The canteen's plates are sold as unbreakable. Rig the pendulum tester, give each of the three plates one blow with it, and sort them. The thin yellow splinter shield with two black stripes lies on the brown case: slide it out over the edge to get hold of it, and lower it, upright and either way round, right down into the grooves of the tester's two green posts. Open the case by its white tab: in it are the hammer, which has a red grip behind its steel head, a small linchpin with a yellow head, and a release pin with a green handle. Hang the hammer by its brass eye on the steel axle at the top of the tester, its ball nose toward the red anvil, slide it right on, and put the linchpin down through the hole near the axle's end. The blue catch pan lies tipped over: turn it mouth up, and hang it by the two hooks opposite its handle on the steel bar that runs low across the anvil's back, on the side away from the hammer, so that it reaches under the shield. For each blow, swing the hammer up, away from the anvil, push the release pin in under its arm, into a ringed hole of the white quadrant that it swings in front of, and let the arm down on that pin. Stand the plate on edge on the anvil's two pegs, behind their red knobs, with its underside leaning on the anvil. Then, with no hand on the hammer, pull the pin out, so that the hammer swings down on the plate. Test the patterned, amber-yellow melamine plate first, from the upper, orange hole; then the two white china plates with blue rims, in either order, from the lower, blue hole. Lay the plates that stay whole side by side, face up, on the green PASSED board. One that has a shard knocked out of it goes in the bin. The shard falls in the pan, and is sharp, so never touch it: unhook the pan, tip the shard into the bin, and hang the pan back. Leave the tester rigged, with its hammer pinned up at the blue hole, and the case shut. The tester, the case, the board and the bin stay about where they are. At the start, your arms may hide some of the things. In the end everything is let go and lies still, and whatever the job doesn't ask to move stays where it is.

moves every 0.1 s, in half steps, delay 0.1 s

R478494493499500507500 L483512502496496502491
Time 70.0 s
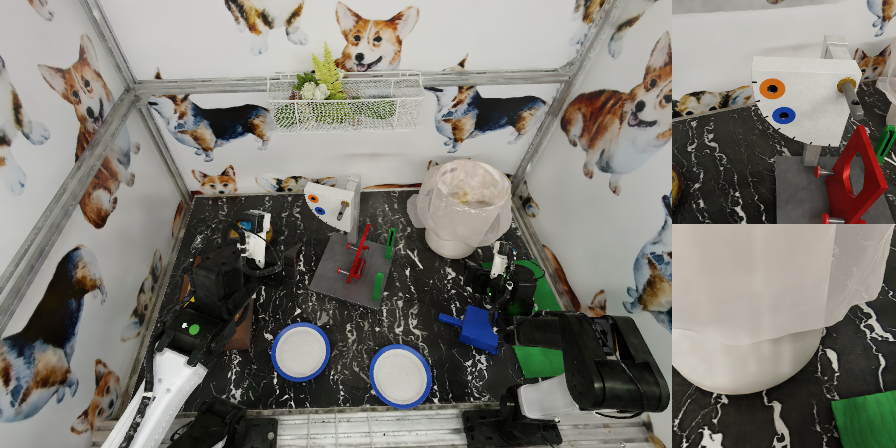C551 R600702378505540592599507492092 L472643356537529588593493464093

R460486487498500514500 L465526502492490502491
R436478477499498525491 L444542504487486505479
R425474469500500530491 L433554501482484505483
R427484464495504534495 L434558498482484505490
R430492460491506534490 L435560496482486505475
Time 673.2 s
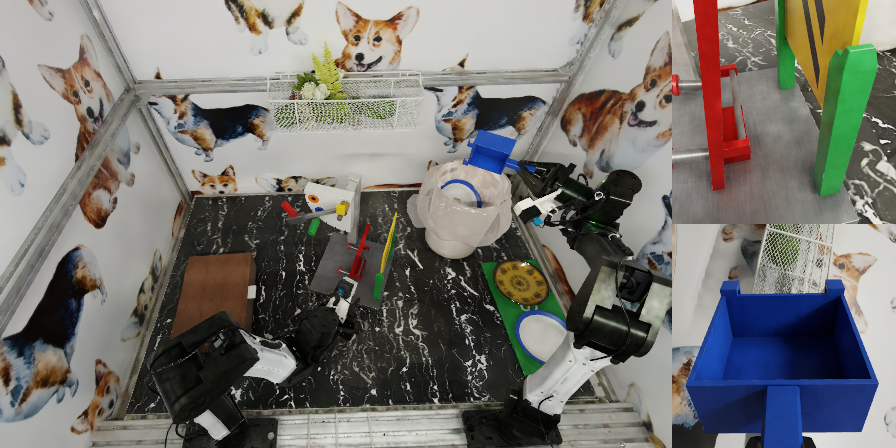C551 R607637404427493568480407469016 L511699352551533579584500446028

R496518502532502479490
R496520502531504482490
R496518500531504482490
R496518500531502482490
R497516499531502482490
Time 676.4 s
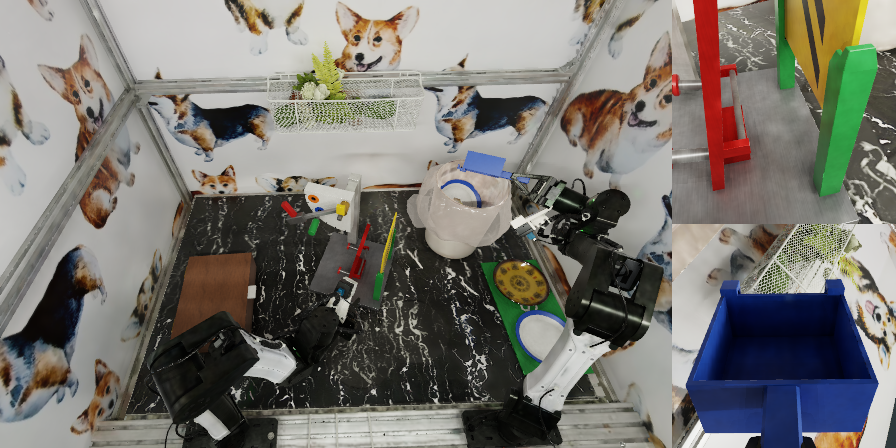C551 R605641402420491560462430440016 L511699352551533579584500446028

R512460519452516543490
R513464520452516543490
R513464520451516541490
R515464519451516541490
R514464518453516540490
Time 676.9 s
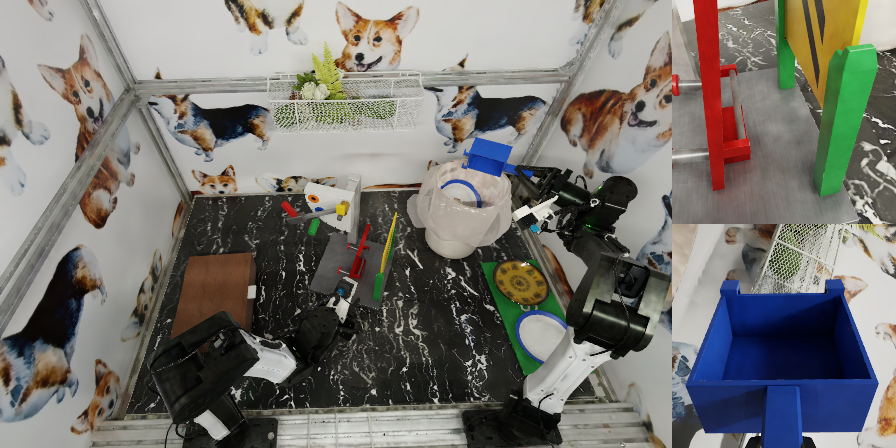C551 R607639404425494566477409465016 L511699352551533579584500446028

R513468516453516540490
R513472516454514542490
R511476512453514540490
R510476511453512540490
R507480505455512539490
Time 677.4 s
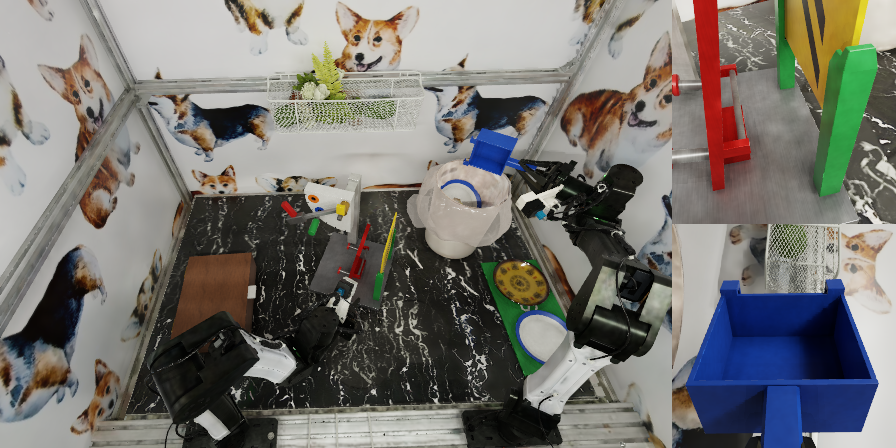C551 R609638406429498571497400494016 L511699352551533579584500446028

R504484503455510539490
R503488501454508537490
R501490502454508537490
R500488500454508537490
R499492498454508537490
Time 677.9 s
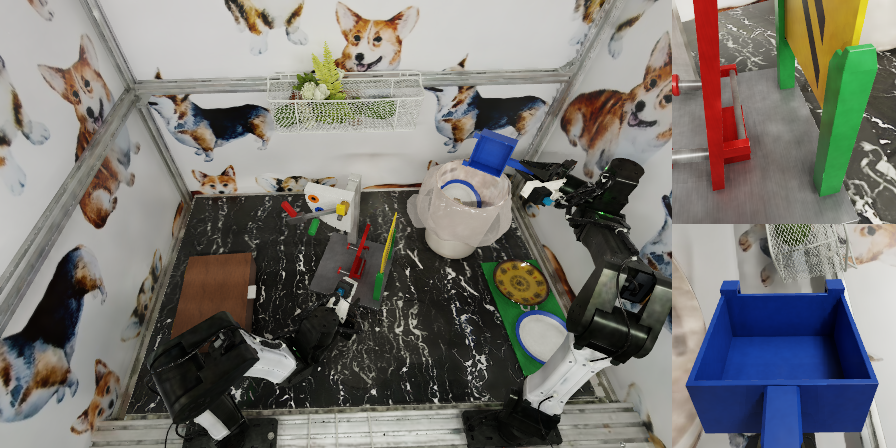C551 R610640407431503572518404522016 L511699352551533579584500446028

R495492496454506537490
R495490494455506539490
R493490490457504538490
R489490488458504540490
R488486486458504540490
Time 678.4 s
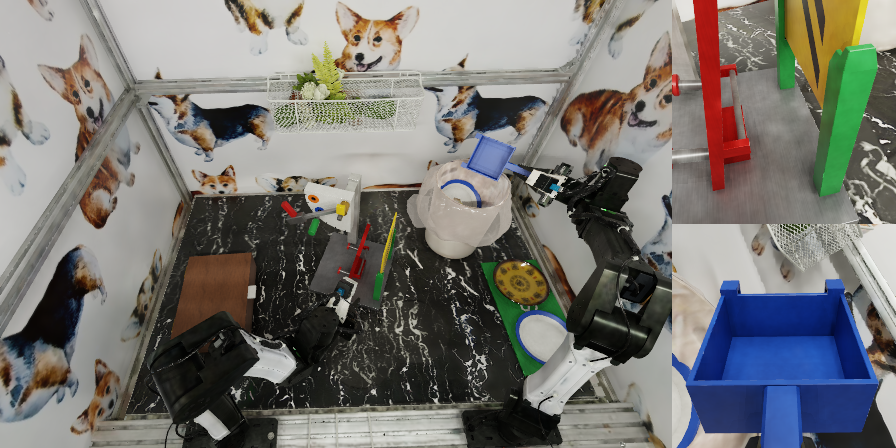C551 R610643407431509572538420546016 L511699352551533579584500446028

R485484485458502540490
R485484483458502540490
R482484482459500542490
R481478481460498541490
R477474478460498541490
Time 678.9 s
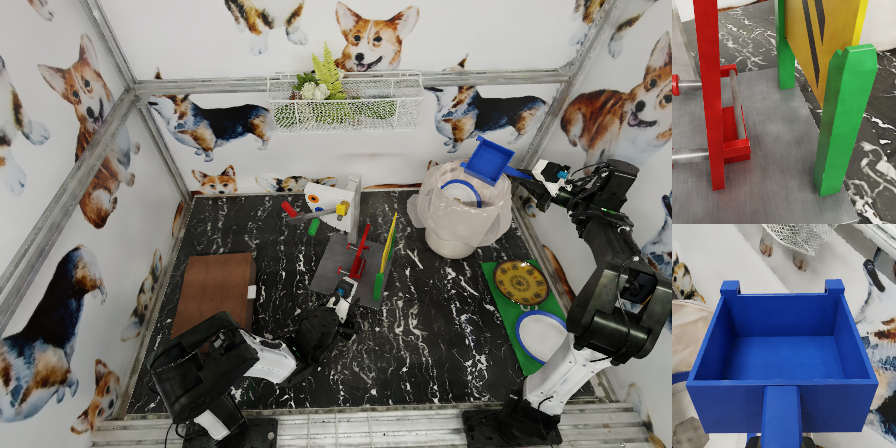C551 R609646406430511571556446563016 L511699352551533579584500446028

R476472476460496541490
R475468474460496541490
R474466475460494541490
R474466475460494541490
R465464459463494537490
